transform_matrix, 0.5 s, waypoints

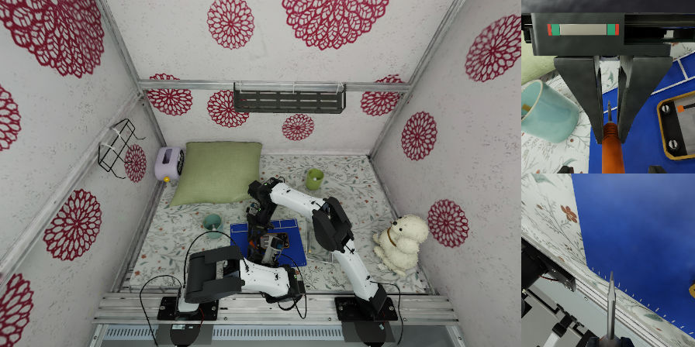R 220 95 77, -57 44 -69, 9 -81 -58, 13. L 174 79 96, 88 32 -35, 6 -81 -58, 46. Camera -132 71 868, 66 -1 -75, 0 -100 2
right matrix: 0.817 0.087 -0.570 0.220 0.392 -0.808 0.439 0.095 -0.423 -0.582 -0.694 0.077; gripper: 0.013
left matrix: 0.474 0.063 0.878 0.174 -0.492 -0.809 0.323 0.079 0.731 -0.585 -0.353 0.096; gripper: 0.046

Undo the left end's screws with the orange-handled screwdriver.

right matrix: 0.817 0.085 -0.571 0.221 0.392 -0.807 0.441 0.095 -0.423 -0.584 -0.692 0.077; gripper: 0.000
left matrix: 0.484 0.064 0.873 0.176 -0.487 -0.809 0.329 0.077 0.727 -0.584 -0.360 0.095; gripper: 0.000
